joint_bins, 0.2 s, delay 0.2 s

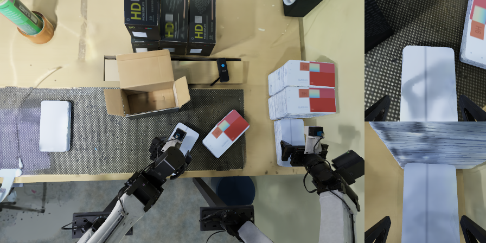R joints -50 92 55 -26 -21 -48, 282 -472 84, 55 -9 -83, 0 -99 11, 94. L joints -44 90 46 -11 -2 -15, 276 -31 62, 43 -38 -82, -51 -85 12, 93. Camera 302 10 769, 9 -9 -99, -1 -100 9

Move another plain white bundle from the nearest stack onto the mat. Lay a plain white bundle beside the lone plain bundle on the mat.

128 128 128 128 128 128 255 128 128 128 128 128 128 255
